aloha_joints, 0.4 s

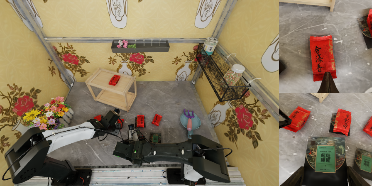R joints 77 90 52 -35 38 58, 174 -29 90, 65 7 -76, 19 -98 7, 76. L joints -43 89 45 -19 -9 -23, 272 93 54, 44 -19 -88, -31 -95 4, 0. Camera -60 -61 799, 64 0 -77, -1 -100 -1
[-0.746, 1.560, 0.791, -0.327, -0.158, -0.397, 0.00, 1.342, 1.572, 0.909, -0.611, 0.662, 1.017, 0.83]

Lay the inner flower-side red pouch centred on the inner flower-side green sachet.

[-0.763, 1.579, 0.814, -0.281, -0.299, -0.473, 0.00, 1.280, 1.442, 0.809, -0.520, 0.613, 0.902, 0.78]
